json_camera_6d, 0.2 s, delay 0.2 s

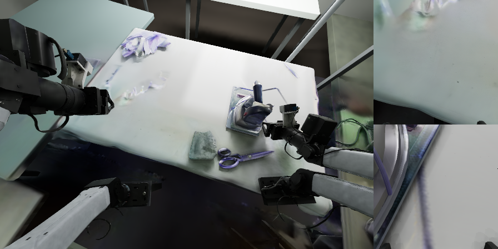R 393 -4 606, -10 -40 91, 99 -8 7, 78. L -267 -58 397, -3 -1 100, 100 -4 3, 70. Camera 562, 2 -39 -92
{"right": {"position": [0.393, -0.004, 0.606], "rotation": [-0.045, -0.912, -0.409, 0.994, -0.080, 0.070], "gripper": 0.078}, "left": {"position": [-0.267, -0.058, 0.397], "rotation": [-0.036, -0.999, -0.016, 0.999, -0.037, 0.034], "gripper": 0.070}}

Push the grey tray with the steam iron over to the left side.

{"right": {"position": [0.359, 0.013, 0.607], "rotation": [-0.041, -0.921, -0.387, 0.979, -0.114, 0.168], "gripper": 0.080}, "left": {"position": [-0.267, -0.058, 0.397], "rotation": [-0.036, -0.999, -0.016, 0.999, -0.037, 0.034], "gripper": 0.070}}
